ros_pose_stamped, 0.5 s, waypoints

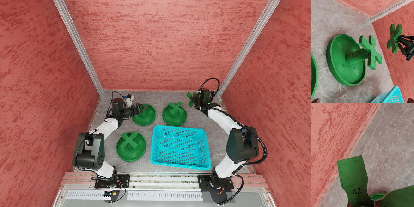R 498 -244 190, 81 -5 -59, -52 -53 -67, 23. L 403 139 194, 50 -82 -29, -32 -48 82, 86. Camera -110 55 878, 63 0 -77, 0 -100 0
right_pose: {position: {x: 0.4977, y: -0.2436, z: 0.1902}, orientation: {x: -0.774, y: 0.440, z: -0.408, w: 0.200}}
right_gripper: {position: 0.0231}
left_pose: {position: {x: 0.4035, y: 0.1392, z: 0.1935}, orientation: {x: 0.802, y: -0.002, z: 0.311, w: 0.509}}
left_gripper: {position: 0.0857}

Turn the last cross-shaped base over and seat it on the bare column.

right_pose: {position: {x: 0.4661, y: -0.0941, z: 0.2693}, orientation: {x: -0.560, y: 0.489, z: -0.394, w: 0.541}}
right_gripper: {position: 0.0000}
left_pose: {position: {x: 0.3744, y: 0.0911, z: 0.2366}, orientation: {x: 0.734, y: 0.070, z: 0.257, w: 0.625}}
left_gripper: {position: 0.0868}
